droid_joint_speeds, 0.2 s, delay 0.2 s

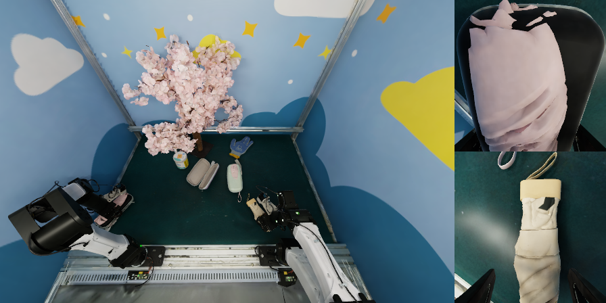R joints 6 46 21 -48 -19 -25, 149 -245 53, 26 33 -91, 52 -84 -16, 79. L joints 48 96 54 -46 1 74, 189 503 28, 4 -1 -100, -43 -90 0, 83. Camera -52 -54 803, 63 -2 -78, -1 -100 2

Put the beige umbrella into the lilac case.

[0.07, 0.12, -0.09, 0.21, 0.02, 0.07, 0.12, 0.00, 0.00, 0.00, 0.00, 0.00, 0.00, 0.54]
